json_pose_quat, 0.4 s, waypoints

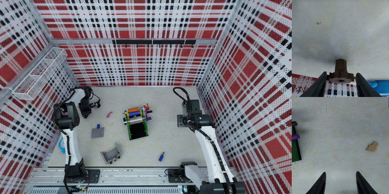R 256 -298 202, 50 1 -87, 1 -100 0, 50. L 408 404 35, -18 29 -94, -83 -56 -1, 49. Camera -124 -71 879, 65 0 -76, 0 -100 0
{"right": {"position": [0.256, -0.298, 0.202], "rotation": [0.001, -0.967, -0.006, -0.256], "gripper": 0.050}, "left": {"position": [0.408, 0.404, 0.035], "rotation": [0.086, -0.872, 0.458, 0.150], "gripper": 0.049}}

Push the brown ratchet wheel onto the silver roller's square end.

{"right": {"position": [0.256, -0.297, 0.202], "gripper": 0.051}, "left": {"position": [0.409, 0.404, 0.033], "rotation": [0.083, -0.872, 0.459, 0.148], "gripper": 0.000}}
